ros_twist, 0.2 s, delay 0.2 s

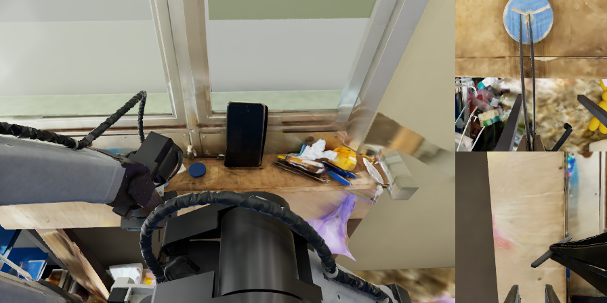R 170 117 -25, 90 35 -24, 27 -4 96, 22. L 229 138 -6, 29 0 -96, 3 -100 0, 6. Camera -82 3 539, 68 -2 -73, -3 -100 0

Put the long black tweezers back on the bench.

right_twist: {linear: {x: 0.000, y: 0.003, z: -0.003}, angular: {x: 0.00, y: 0.00, z: 0.00}}
right_gripper: {position: 0.022}
left_twist: {linear: {x: 0.000, y: 0.002, z: 0.024}, angular: {x: 0.00, y: 0.00, z: 0.00}}
left_gripper: {position: 0.007}
